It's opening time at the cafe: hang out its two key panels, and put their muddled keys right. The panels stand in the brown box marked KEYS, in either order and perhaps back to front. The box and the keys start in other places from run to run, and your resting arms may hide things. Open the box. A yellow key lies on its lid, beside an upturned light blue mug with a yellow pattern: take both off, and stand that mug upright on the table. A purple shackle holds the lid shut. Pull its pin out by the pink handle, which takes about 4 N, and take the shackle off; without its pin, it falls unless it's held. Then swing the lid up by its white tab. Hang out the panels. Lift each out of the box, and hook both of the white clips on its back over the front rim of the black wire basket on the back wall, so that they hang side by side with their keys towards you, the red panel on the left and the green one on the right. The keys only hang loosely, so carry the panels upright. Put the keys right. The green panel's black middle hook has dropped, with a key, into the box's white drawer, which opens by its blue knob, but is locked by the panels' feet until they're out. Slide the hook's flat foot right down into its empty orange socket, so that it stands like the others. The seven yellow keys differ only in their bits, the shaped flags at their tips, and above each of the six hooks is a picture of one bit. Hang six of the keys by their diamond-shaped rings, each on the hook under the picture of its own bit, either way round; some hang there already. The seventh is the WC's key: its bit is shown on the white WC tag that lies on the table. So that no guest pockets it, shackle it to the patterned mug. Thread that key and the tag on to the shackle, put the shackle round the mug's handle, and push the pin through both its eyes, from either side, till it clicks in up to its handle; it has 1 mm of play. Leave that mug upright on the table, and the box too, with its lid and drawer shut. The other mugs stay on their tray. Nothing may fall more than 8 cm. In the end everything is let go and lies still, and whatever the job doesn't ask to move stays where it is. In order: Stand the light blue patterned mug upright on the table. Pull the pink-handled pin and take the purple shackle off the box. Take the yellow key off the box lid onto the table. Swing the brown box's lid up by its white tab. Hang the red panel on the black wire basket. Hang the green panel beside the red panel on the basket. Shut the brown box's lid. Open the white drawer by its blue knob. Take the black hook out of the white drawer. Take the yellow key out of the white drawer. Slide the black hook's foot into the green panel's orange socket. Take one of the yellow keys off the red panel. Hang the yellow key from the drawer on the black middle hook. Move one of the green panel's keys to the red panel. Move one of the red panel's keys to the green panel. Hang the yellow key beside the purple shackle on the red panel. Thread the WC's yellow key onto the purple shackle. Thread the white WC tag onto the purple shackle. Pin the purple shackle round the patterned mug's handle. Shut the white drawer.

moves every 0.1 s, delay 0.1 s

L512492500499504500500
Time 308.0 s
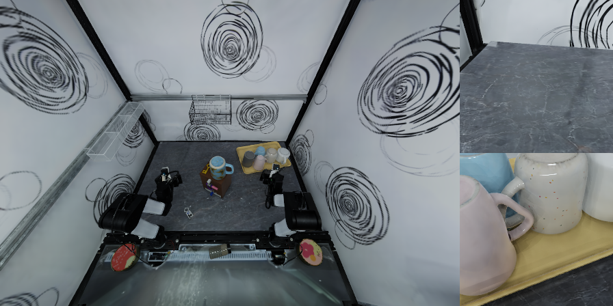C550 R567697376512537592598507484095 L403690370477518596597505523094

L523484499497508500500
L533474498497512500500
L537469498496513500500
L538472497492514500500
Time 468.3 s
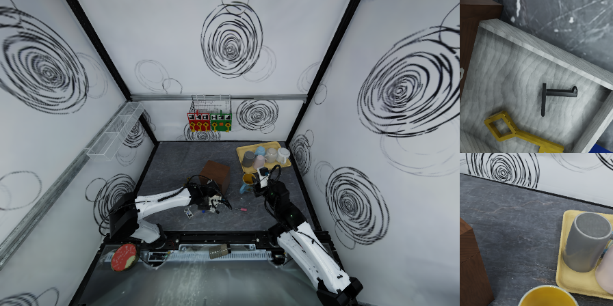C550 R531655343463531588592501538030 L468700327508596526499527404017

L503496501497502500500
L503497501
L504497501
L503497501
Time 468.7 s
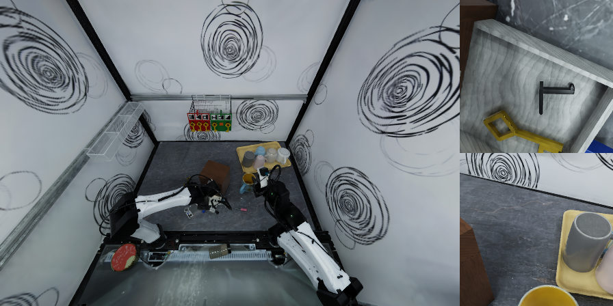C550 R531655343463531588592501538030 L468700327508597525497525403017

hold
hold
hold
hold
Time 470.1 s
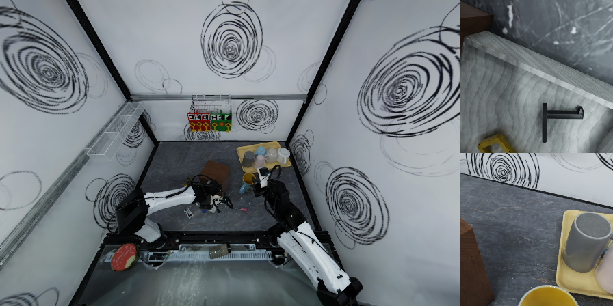C550 R531655343463531588592501538030 L470706329509597524497524403017

L498516500500500500500
L497517499
L497517499
L497515499
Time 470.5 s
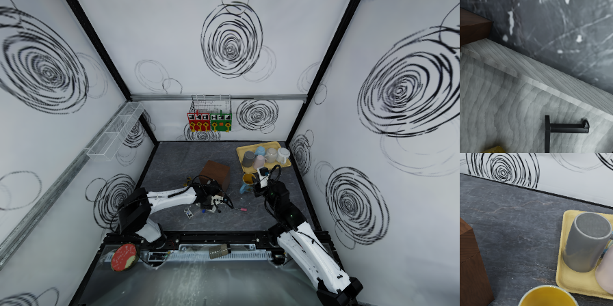C550 R531655343463531588592501538030 L470709330509597524497524403017

L497512498
L496509498
L496508497
L495508497
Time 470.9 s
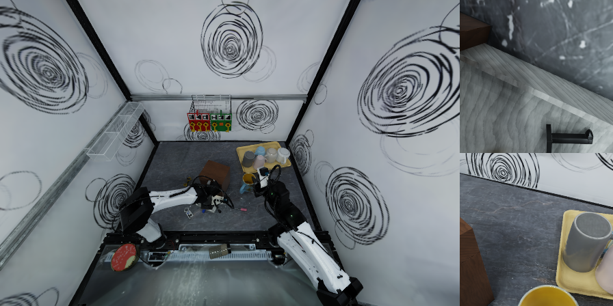C550 R531655343463531588592501538030 L470710330509597524498524403017

L495508496
L496506497
L499503499
hold
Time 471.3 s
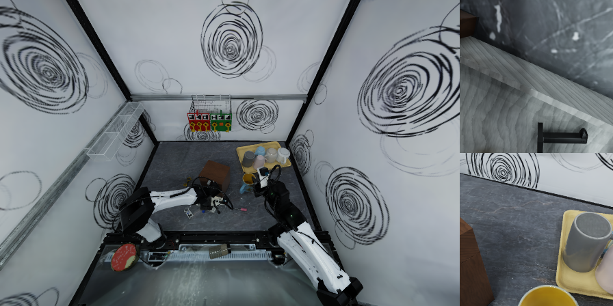C550 R531655343463531588592501538030 L469712329508597523497524403017

hold
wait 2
L499504499
L499507499500499500500
L499507499
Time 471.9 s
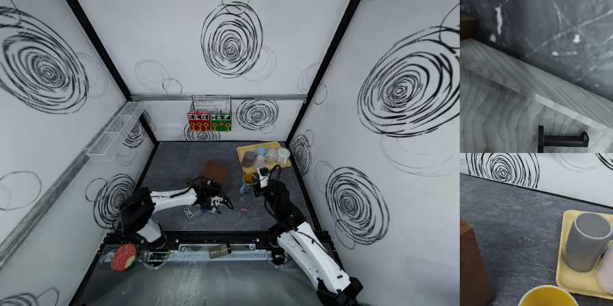C550 R531655343463531588592501538030 L469713329509597524497524403017

L501507500
L502506501
L502505501
L502503501
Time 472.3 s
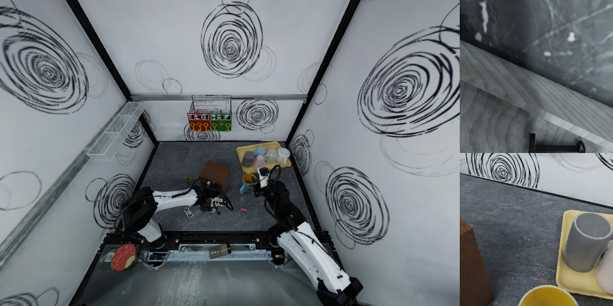C550 R531655343463531588592501538030 L469716329508597523497524403017

L502500501
L502500501
hold
hold
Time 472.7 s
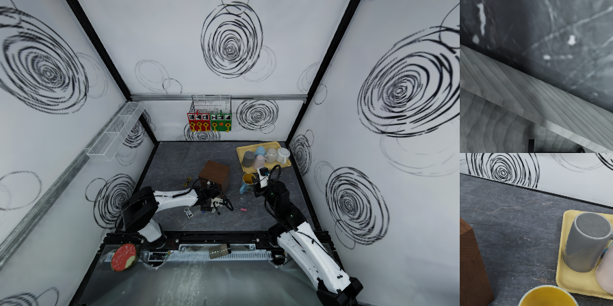C550 R531655343463531588592501538030 L469716329509597524497524403017

hold
hold
R494502498500497496500 L500499500501500500483
R487504496500493492500 L500499500501500500483
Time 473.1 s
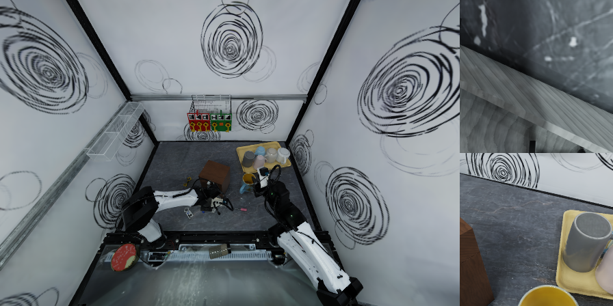C550 R531655343463531588592501538030 L469716329509597524498524403005

R479506494499488486500 L500486497
R476508493499486482500 L499473495
R475508493500485480500 L491462493499498499500
R476509492501484479500 L487452493498497497500
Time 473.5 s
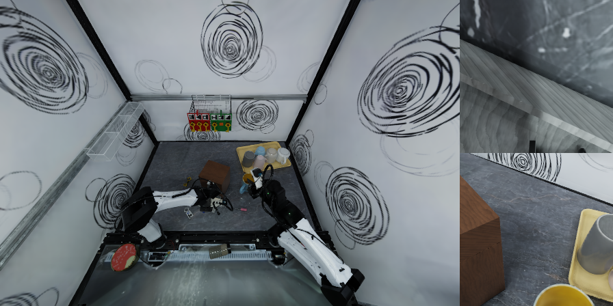C550 R524657341456536582586492550030 L468714328507597522498523403002

R480510492501486480500 L476460491495494495500
R483509492501487481500 L465474488492492496500
R485508493501489483500 L457487485489490496500
R486507492501489483500 L452496481486489496500
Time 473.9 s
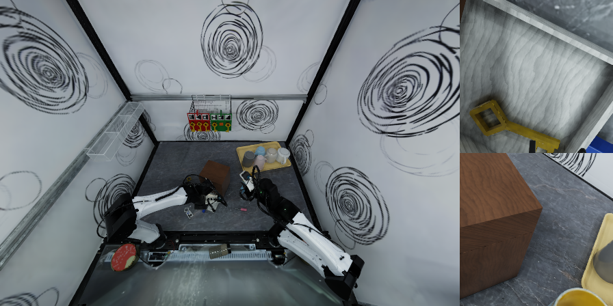C550 R515660338450545574573476564030 L459703327511597520508519402002

R485508492501488483500 L453498481485488495500
R487508493501489485500 L462497485487491494500
R486509492501488483500 L465497489487490493499
R484511490501486481500 L465498493486489492499
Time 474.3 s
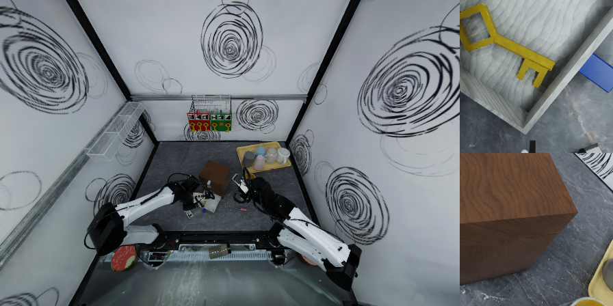C550 R510662336448552568562467572030 L446703324513599511524508403002

R481511488502483480500 L465499499485486491499
R481512487502482479500 L469498502485486490499
R482515487501482478500 L475498507485487488499
R483513486502482479500 L480498512485487487499
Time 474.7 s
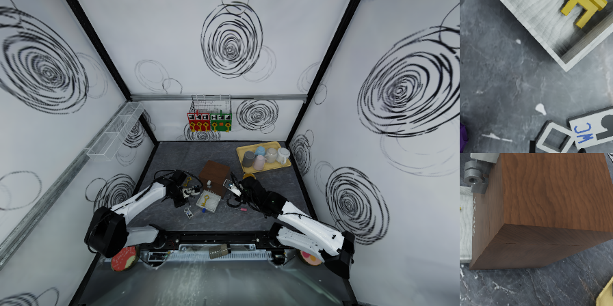C550 R502666332447562557538457582030 L432705327519598499547490412002

R483513487502482479500 L487494523487486486499
R485515487502482478500 L493491531490486485499
R485515487502481478500 L497491535490485485499
R485516487502481478500 L498492537490485484499
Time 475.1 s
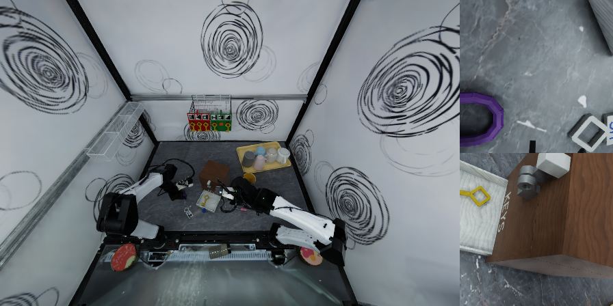C550 R494669328449571549513451586030 L426706337530595492562474425002

R486517488501481478500 L498493537489483484499
R485517489501480478500 L498494537489482483499
R486518490501480478500 L499494536489480483499
R486518489501479478500 L499493535489480482499
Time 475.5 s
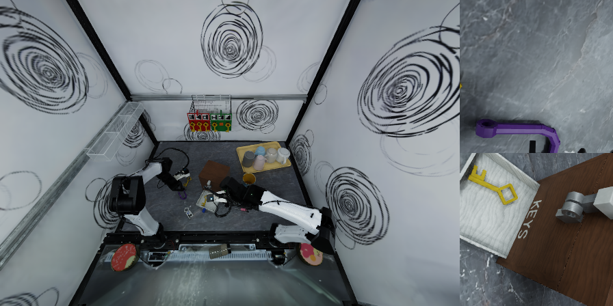C550 R487673326454579540487449585030 L422708351543590490570460441002

R486519489501479478500 L498493534489479481499
R486520490501479477500 L497493534489479481499
R487521491501479477500 L496493531489479480499
R488521493501479477500 L496492530490479480499
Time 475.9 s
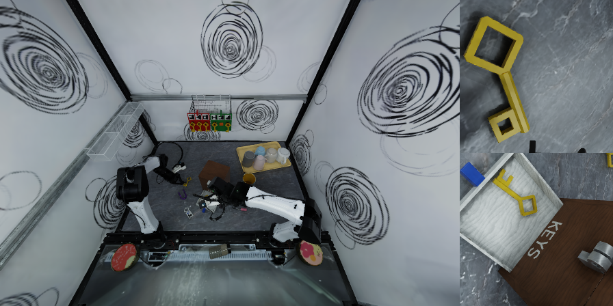C550 R479677324461586533462452579030 L419710363557582493575445462002

R489521494501479477500 L494492529490479479499
R490522494501478476500 L493493529491479479499
R491523495500478476500 L491494529491479478499
R492525496500477475500 L491496528491479478499
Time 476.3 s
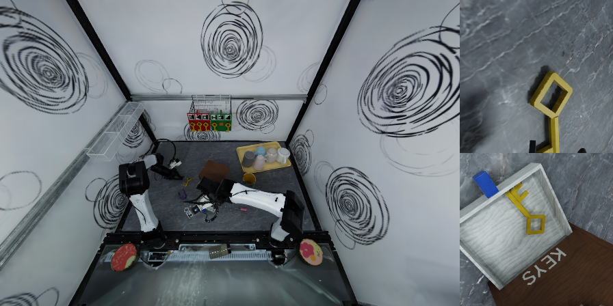C550 R472681324469591529442458570030 L415713372568574499572434480002

R494526498500477475500 L492496525493482480499
R495527499500477475500 L494496521494484482499
R498528502499477474500 L499498514497490486499
R500528505499478474500 L501499510499494490499
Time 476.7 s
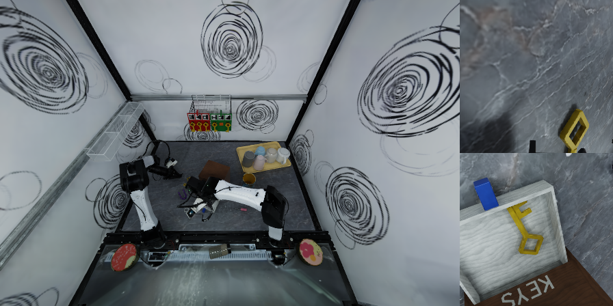C550 R463687327480595525421469553030 L411716379577563507563423500002

R507523502498483478500 L503497507501497493499
R512522502498485480500 L502496506501498494499
R514519501498486481500 L502495506502498494499
R511519502498487481500 L502497504501498494499
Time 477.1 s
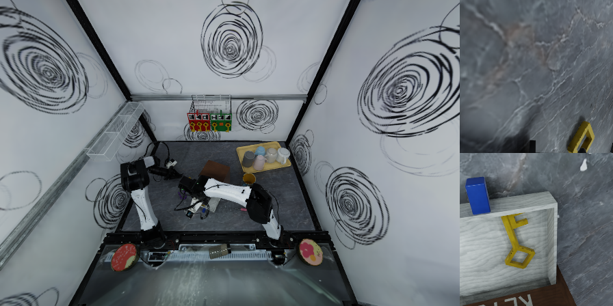C550 R459692329487596523412478542030 L411718379578562508562421501002

R511520502498488482500 L502497504501498495499
R515517499498492484500 L501497503501499496499
R518515498497493485500 L501498502500499496499
R517514499497493485500 L501497501500499496499
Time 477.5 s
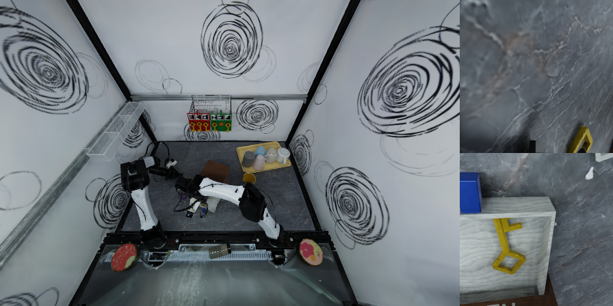C550 R456695330491597523407484533030 L411718380579561509561421501002

R514515501498493485500 L501498501500499496499
R515517501498493485500 L501497501500499496499
R517518501497493484500 L501497501500499497499
R519514499497495486500 L501497501
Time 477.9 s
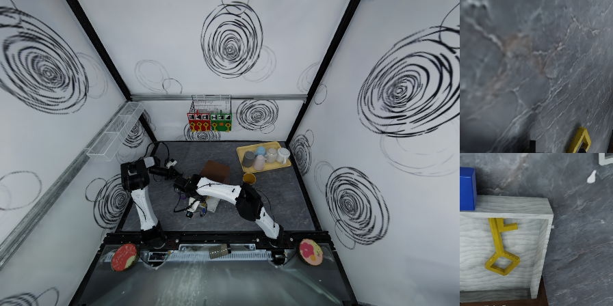C550 R455696332493597523405487527030 L411718380580559510559420501002

R520512498497497487500 L500498501
R522510497497498488500 L500498501
R521510497498499489500 L500498500
R520510498498499489500 L500498500
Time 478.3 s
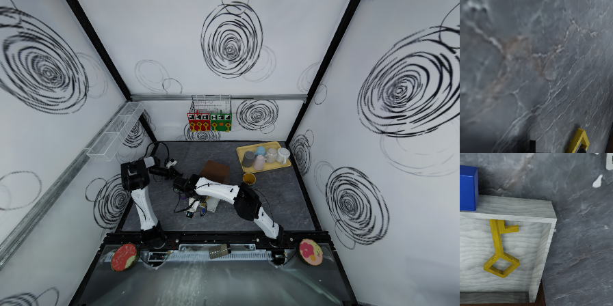C550 R454697332495597522404489525030 L412718380581558510559419502002

R520510498498499489500 L500498500
R519510497497499490500 L500498500
R515508498498500492500 L500498500
R511504498498500495500
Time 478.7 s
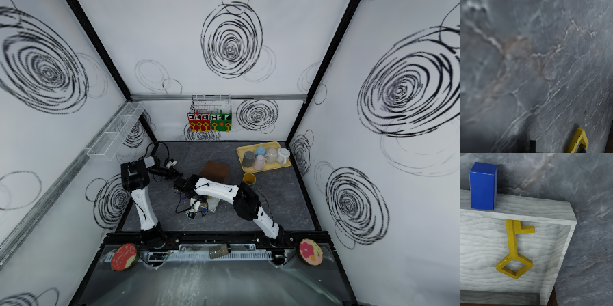C550 R458699332501598521403496524030 L412718380581558510559419502002

R506502498499500497500
R503501498
R501501499
hold
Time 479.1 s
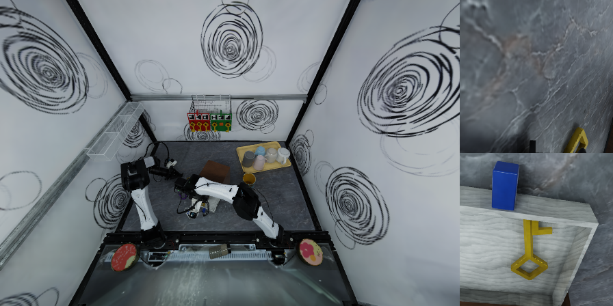C550 R459699331504598520403499524030 L412718380581558510558419502002

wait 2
L500499500501500500514
L500499500501500500509
L500499500500500500506
hold
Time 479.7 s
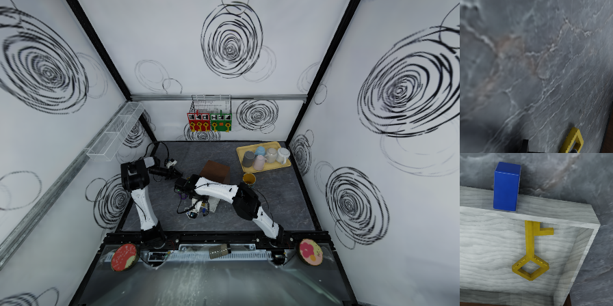C550 R460700331504598520403499524030 L412717380581557510557418502011

hold
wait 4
L495500500
L492498500
L489497500
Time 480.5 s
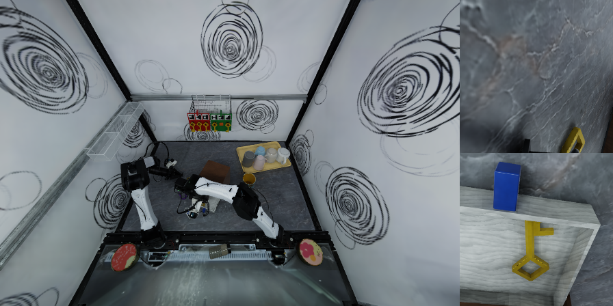C550 R460700331504598520403499524030 L411717381581558510558419501011

L489497498499501501500
L493496496498502504500
L496496494497502508500
L496493494496501514512
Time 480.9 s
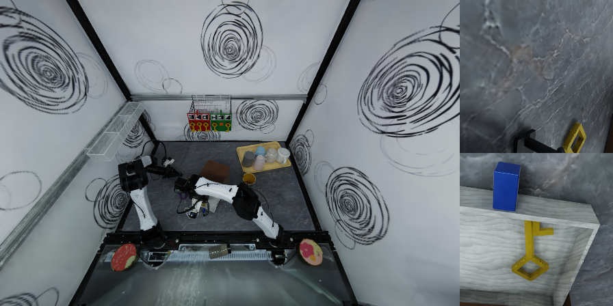C550 R459700331504598520403499524030 L407716382579560512560420499011

L493486495497501520512
L495478499497501524507
L501477502495501525500
L506483503493501526500
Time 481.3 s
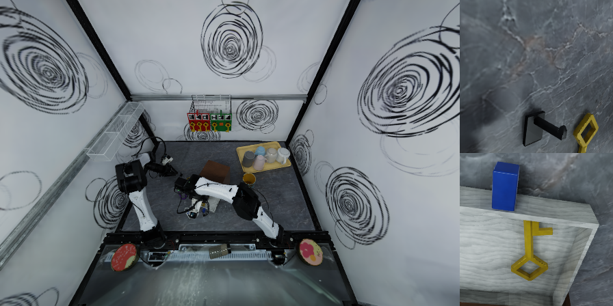C550 R459700331504598520403499524030 L404711382565576510576435499022

L506486505492500526500
L505487503492499527500
L503486502494498527500
L504486500495497528500
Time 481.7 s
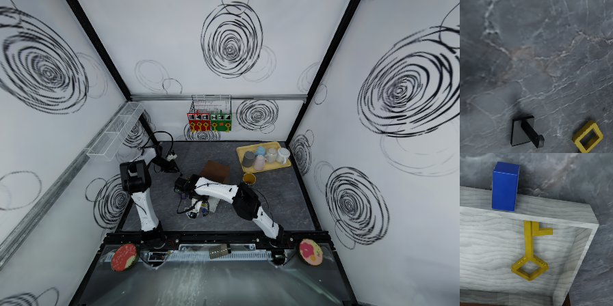C550 R459700331504598520403499524030 L407709384547588503588453499022

L504485499496497528500
L503485499498496528500
L503485499499496529500
L501486498500495526500
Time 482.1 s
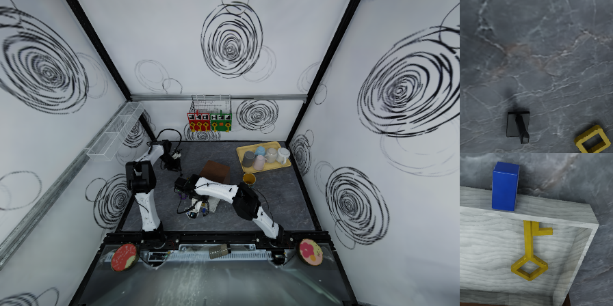C550 R459700331504598520403499524030 L411707384523597499597477499022

L500486499501495524500
L496488500502495517500
L494488501503496511500
L494488502503496507500
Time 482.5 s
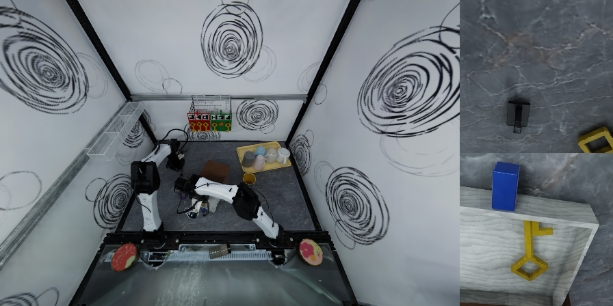C550 R459700331504598520403499524030 L413706383504600497600496499022

L497488502503497504500
L498489502503497503500
L499489502503498503500
L499490502503498502500
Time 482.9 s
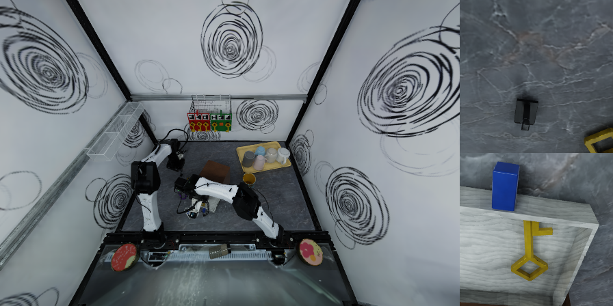C550 R459700331504598520403499524030 L412705383502600498600498501022

L500493502502499502500
L500497501
hold
L502502499
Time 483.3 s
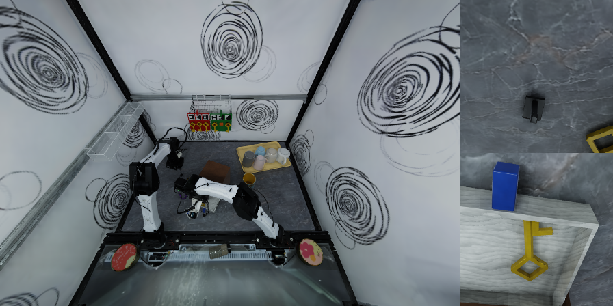C550 R459700331504598520403499524030 L411702384500600501600500503022

L502502499
L502502500
L501502500
L500502500
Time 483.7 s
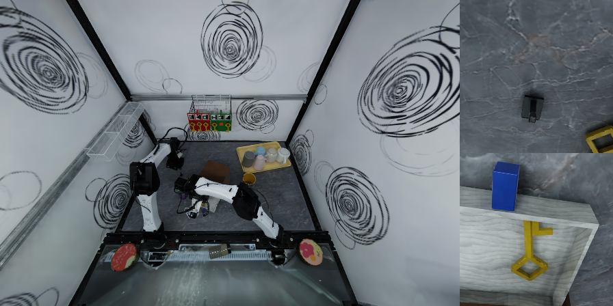C550 R459700331504598520403499524030 L411702384500600500600500502022

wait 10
R501511500 L498511500500504499500
R502522501 L496519501500508499500
R502530502 L496526500499511500500
R499527504500499502500 L498529499499512500500
R496521506501499503500 L497528500499510500500
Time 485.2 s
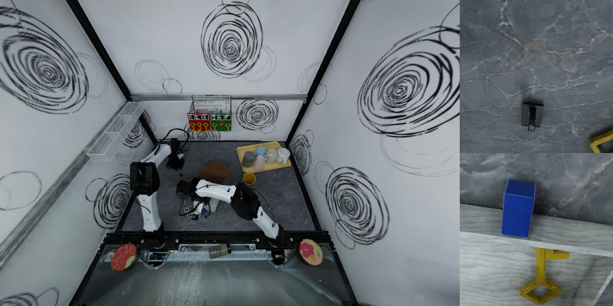C550 R461707331506598519403502524030 L411705384500600501600501495022

R496517506501499503500 L497526499498507499500
R496515506 L497523499498504499500
R497513505 L497521498
R498512505 L497520497
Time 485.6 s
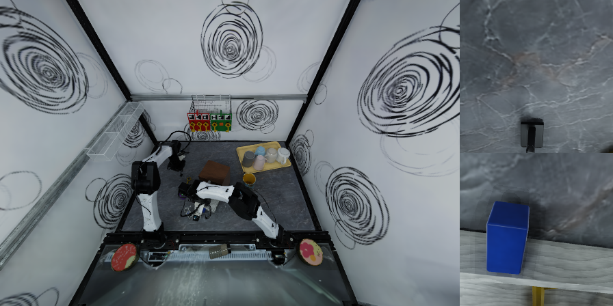C550 R461713331505598520403500524030 L411710385500600502599501488022

R499508504 L497517496
R500507504 L496518495
R500507504 L496520495
R500509503 L496522495
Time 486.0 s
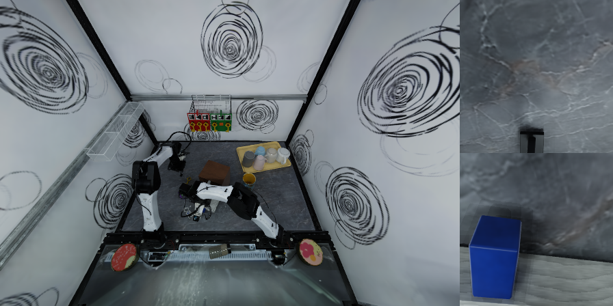C550 R460715332504598520403499524030 L411711385500600502599501487022

R500509503 L496521495
R501507503 L496518495
R501504503 L496515495
R501502502 L496513495
